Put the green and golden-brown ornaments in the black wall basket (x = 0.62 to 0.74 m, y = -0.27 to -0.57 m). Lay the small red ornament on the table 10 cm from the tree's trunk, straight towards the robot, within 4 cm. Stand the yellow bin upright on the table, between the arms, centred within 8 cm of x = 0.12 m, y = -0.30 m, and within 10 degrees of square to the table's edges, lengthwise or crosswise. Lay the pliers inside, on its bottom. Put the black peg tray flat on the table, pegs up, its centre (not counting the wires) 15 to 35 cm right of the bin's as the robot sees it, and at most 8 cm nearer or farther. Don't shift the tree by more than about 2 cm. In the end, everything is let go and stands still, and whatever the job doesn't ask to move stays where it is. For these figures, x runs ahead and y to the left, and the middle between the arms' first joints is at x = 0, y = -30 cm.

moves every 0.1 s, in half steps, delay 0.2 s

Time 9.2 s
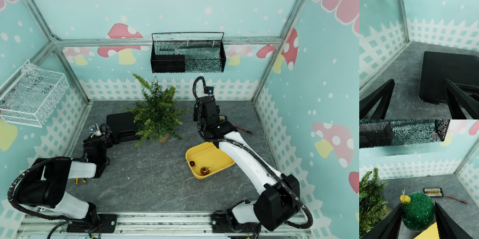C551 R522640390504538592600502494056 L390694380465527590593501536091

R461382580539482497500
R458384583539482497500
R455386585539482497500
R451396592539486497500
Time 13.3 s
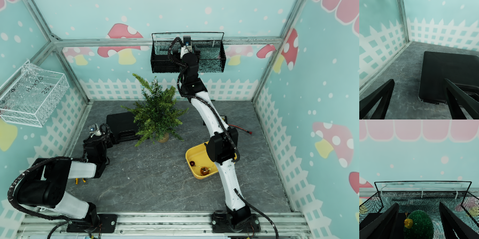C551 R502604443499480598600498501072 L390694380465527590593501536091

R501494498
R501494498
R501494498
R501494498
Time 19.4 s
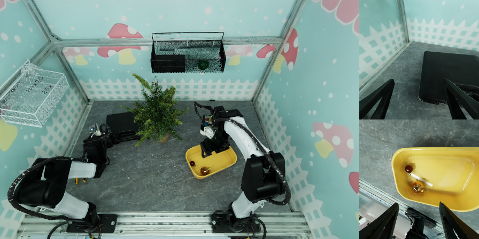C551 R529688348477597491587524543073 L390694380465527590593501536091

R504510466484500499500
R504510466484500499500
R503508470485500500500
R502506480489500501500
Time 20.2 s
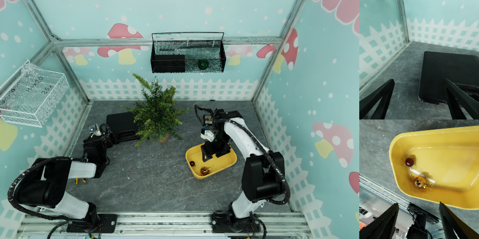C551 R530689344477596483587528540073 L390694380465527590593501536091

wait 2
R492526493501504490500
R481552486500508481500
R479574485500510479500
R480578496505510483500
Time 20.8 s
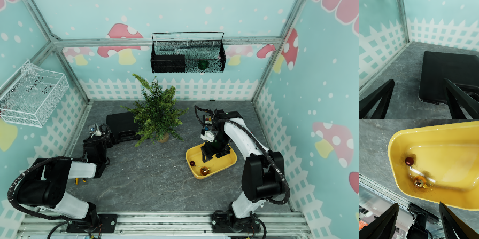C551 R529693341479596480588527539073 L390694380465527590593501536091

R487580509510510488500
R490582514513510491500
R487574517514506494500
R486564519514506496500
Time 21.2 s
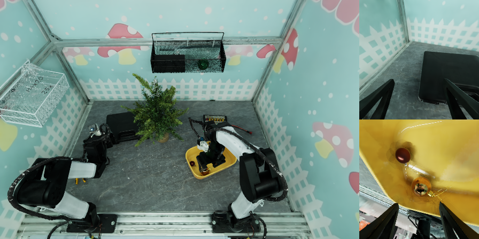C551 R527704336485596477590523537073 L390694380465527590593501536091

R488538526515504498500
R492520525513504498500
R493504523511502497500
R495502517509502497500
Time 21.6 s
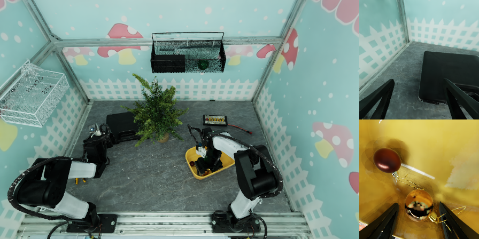C551 R526714336485597479591521536073 L390694380465527590593501536091

R498500514507502496500
R498500512507502496500
R499500510505502497465
R500500508502502499465
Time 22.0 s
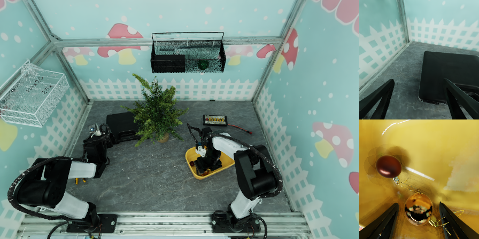C551 R525714337486597482591520536073 L390694380465527590593501536091

R501498504502502499480
R499498504502500501493
R499498504502500501493
R499498502502500501493
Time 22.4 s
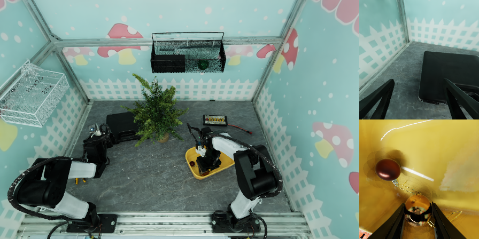C551 R525714338486598483591519536045 L390694380465527590593501536091

R500476521
R499452537
R498428554
R501418557
R510414549492498498490
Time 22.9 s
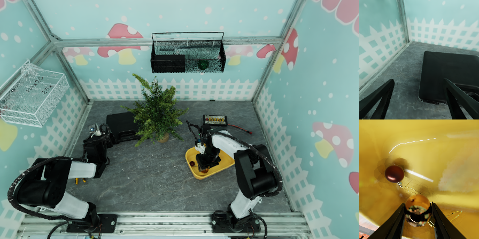C551 R523708344486598487591518536045 L390694380465527590593501536091

R511412545489496496490
R513440519486496498490
R512470493486496498490
R515496471484496497490
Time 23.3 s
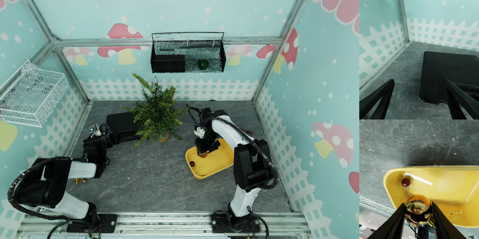C551 R523696356485598490592517536045 L390694380465527590593501536091

R512502474486496498490
R509502484490496499490
R508502488492496500490
R506502494494498500490
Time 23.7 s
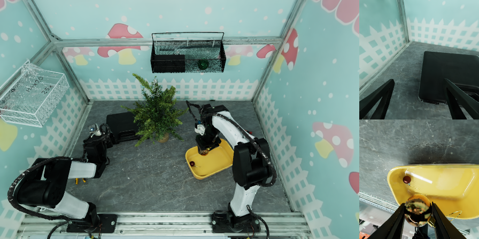C551 R524693355486598486592518536045 L390694380465527590593501536091

R503500497
hold
hold
R497498503
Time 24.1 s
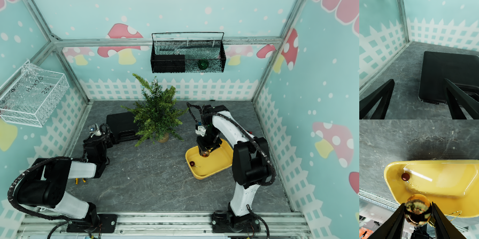C551 R525694353487598483591518536045 L390694380465527590593501536091

R497498503
R497498503
R497498503
hold
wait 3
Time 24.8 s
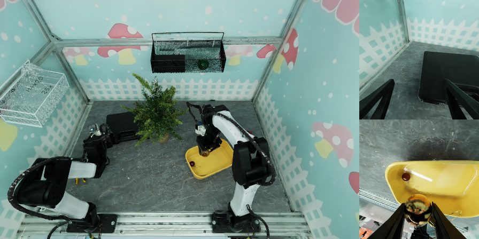C551 R525693354487598483591519537045 L390694380465527590593501536091

R496472520516504503504
R492444539532508506500
R489418557546510506500
R486398567555514506500
R487390569558514507500
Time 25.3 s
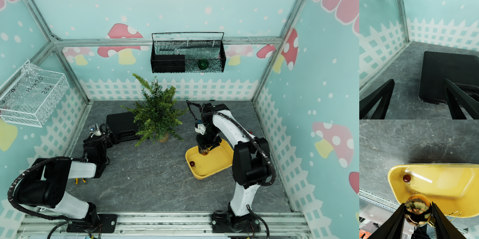C551 R524690357485598490591518537045 L390694380465527590593501536091

R489394572559516505500
R489398570559516505500
R487398571559516505500
R485392575561516506500
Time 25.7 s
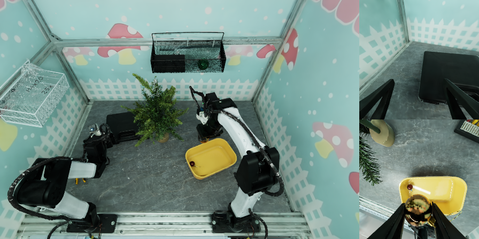C551 R523675366481597515593512535045 L390694380465527590593501536091

R485386577562518509500
R484382579564518509500
R484378579566518510500
R484372581568518510500
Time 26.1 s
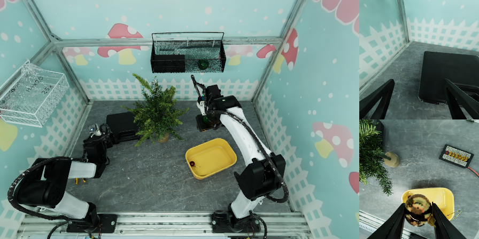C551 R521664374480591536594508532045 L390694380465527590593501536091

R486366581570518511500
R486360581572518511500
R486356579572518511500
R487350578573518514500
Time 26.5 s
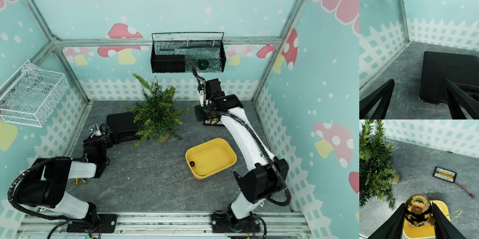C551 R518651385481578560596502528045 L390694380465527590593501536091

R487346576575518515500
R487344576574520516500
R486340573574520516500
R485338577576520517500
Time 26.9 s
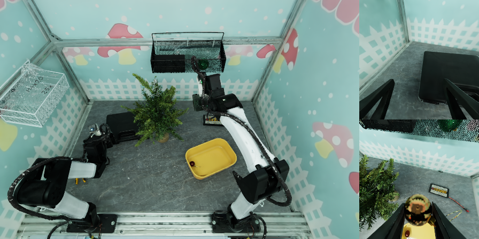C551 R516637395483560578597498523045 L390694380465527590593501536091

R483346583574520516500
R478360592571520515500
R475364595571520513500
R473374590565518512500
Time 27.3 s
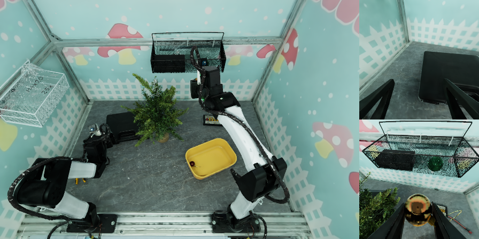C551 R514621407486535593599497516045 L390694380465527590593501536091

R473384582560518510500
R473390575555516511500
R484406545545514510500
R484424545539512510500
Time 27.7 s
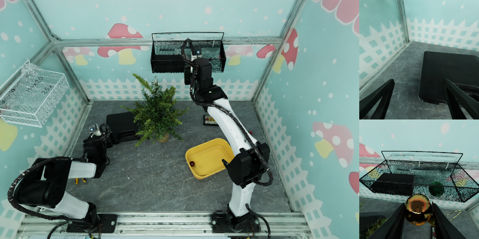C551 R508612422491513599599496509045 L390694380465527590593501536091

R483436547535512509500
R479436554535512509500
R481454542529510507500
R488470532523508507500
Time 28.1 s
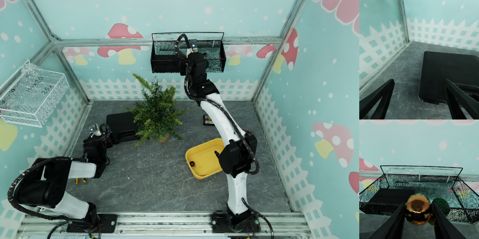C551 R505606432495501600600496505045 L390694380465527590593501536091

R494474521519506506500
R497470516519506508500
R500470513519506508500
R503472511517506507500
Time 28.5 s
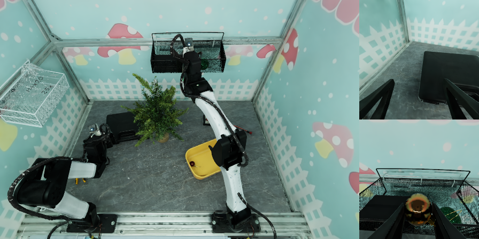C551 R503609438496498600600495504045 L390694380465527590593501536091

R503474511517506507500
R503474509517506507500
R501474509517504507500
R502472507515504507500
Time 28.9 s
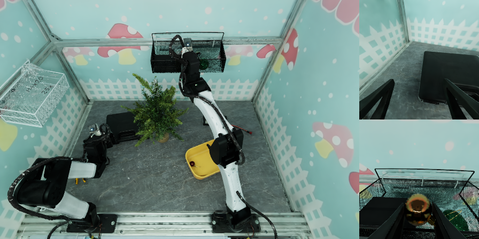C551 R502610440496497600600495504045 L390694380465527590593501536091

R505470504515504507500
R506472500513504506500
R507474498513504506500
R507474498513504506500
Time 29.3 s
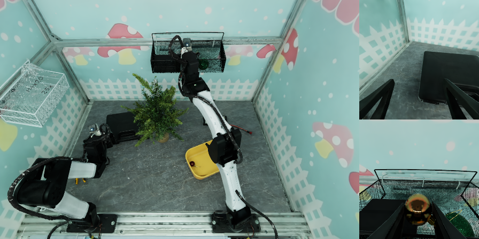C551 R502610441496495600600496504045 L390694380465527590593501536091

R507474498513504506500
R507478498511504505500
R506484500507504504519
R504492499503504503519
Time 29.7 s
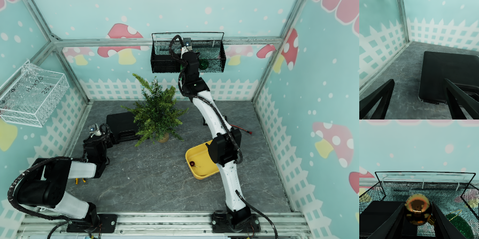C551 R502607441497492600600497503045 L390694380465527590593501536091

R502496501502502501513
hold
hold
hold
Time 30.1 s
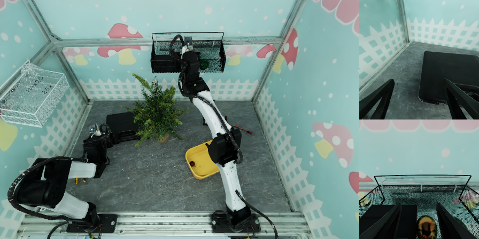C551 R503606441499489599600498501062 L390694380465527590593501536091

R498504501
R498504501
R498504501
hold
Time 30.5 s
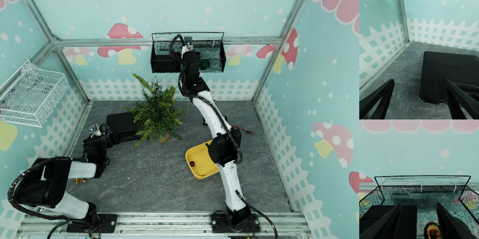C551 R503606441499489599600499501062 L390694380465527590593501536091

hold
hold
hold
hold
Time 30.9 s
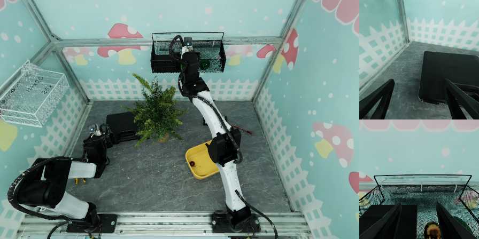C551 R503606441499490599600498501062 L390694380465527590593501536091

hold
hold
hold
hold
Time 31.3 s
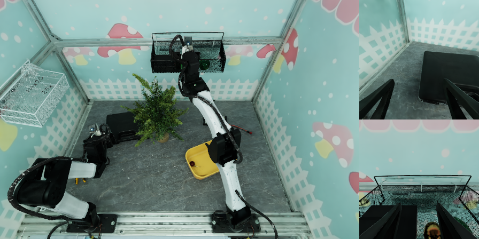C551 R503606441499490599600498501062 L390694380465527590593501536091

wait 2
R511494472489504509500
R521490444478508516500
R524486436476510518500
R535474412475512526500
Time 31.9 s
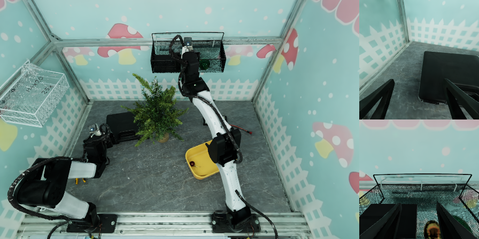C551 R503610441500495600600498500062 L390694380465527590593501536091

R539478401472514531500
R531490419475512528500
R534510423472514529500
R535536425466516529500
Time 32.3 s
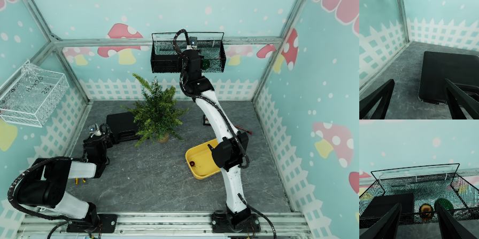C551 R508606430505508600599508494062 L390694380465527590593501536091

R529538438472514525500
R533540433472514525500
R534546429471516527500
R532540435473514525500
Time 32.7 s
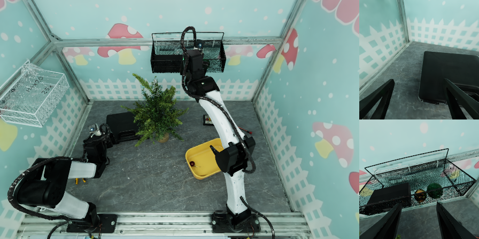C551 R512612423510524597598517486062 L390694380465527590593501536091

R532542430473516527496
R533548426472516529500
R529546433475514526500
R525548430473516527500
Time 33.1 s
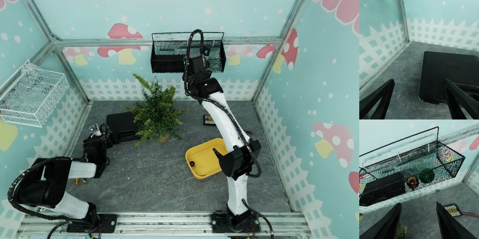C551 R516621415513539591594524477060 L390694380465527590593501536091

R522550429472516529500
R518544434475514526500
R518552428471514527500
R516554426470516531500
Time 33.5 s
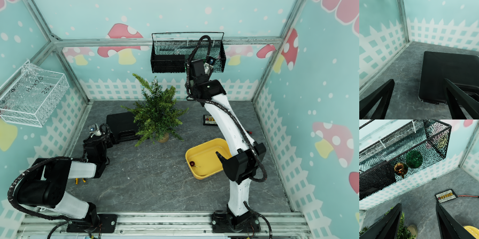C551 R519630407514553584589529466060 L390694380465527590593501536091

R515546431473514527500
R512552426471514527495
R511556424470516529495
R511550430473514525500
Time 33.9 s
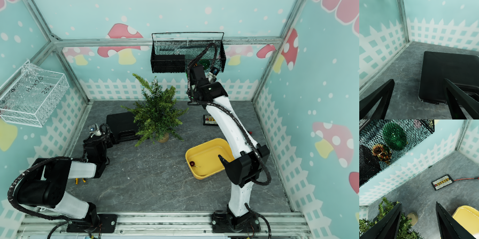C551 R520639400512566574584534457058 L390694380465527590593501536091

R510550428471516527500
R510552426470516529500
R510546432474516523500
R510552426472516525500
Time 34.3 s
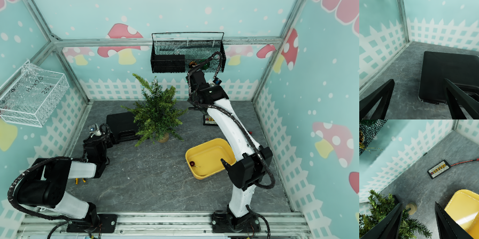C551 R521648391508577563577535447056 L390694380465527590593501536091

R506554425471518527500
R508548431473516525500
R507550429472516525495
R505552428469518526495
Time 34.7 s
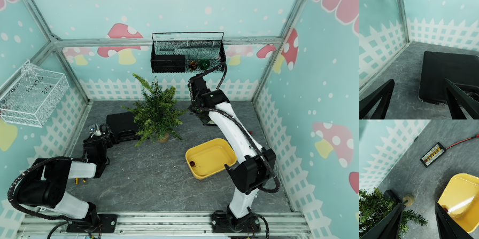C551 R521658383503586550570534437056 L390694380465527590593501536091

R504546432472516523500
R503550428470516524500
R502554423469516526500
R503546430472516523500
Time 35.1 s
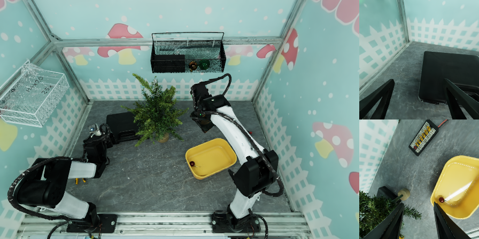C551 R521667375497592538562532428053 L390694380465527590593501536091

R501548429472516525500
R496550430471516527500
R500546433472516523500
R497546434472516525495
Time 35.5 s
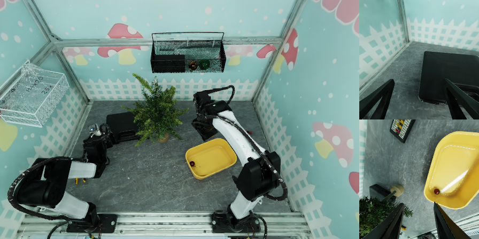C551 R521676366489596524554526420053 L390694380465527590593501536091

R496542438473516525495
R498544437474516523500
R498526451482512518500
R496518459485510516500
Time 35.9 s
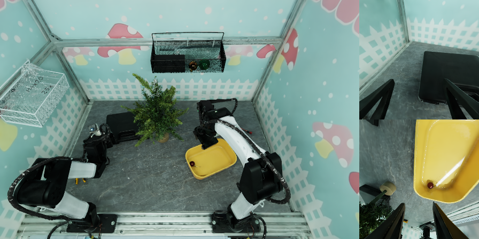C551 R521684359481597512548520414049 L390694380465527590593501536091

R497516461487508515500
R502518459486510512500
R502518459486508510500
R500512465487508509500
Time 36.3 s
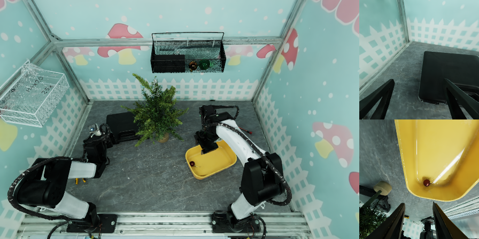C551 R521689354474596506543517411049 L390694380465527590593501536091

R502512465489508507500
R504510466489508507500
R505512464488508507500
R506510466488508507500
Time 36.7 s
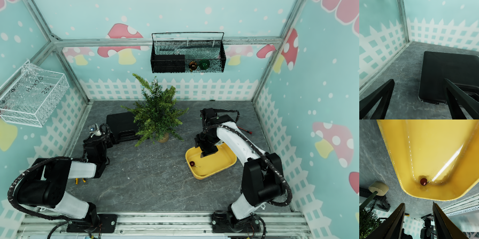C551 R520692352471596503541515410049 L390694380465527590593501536091

R505506470490506505500
R506504475493506504500
R505500476493504502500
R505500476494504500500
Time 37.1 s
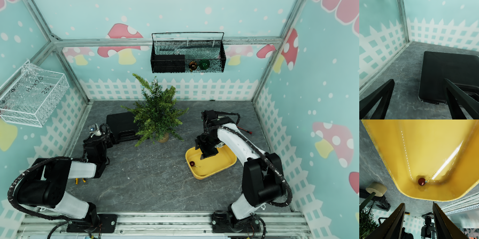C551 R520693351468595501539514409049 L390694380465527590593501536091

R508500475494504500500
R508500475494504500500
R506498479494504500500
R505498485
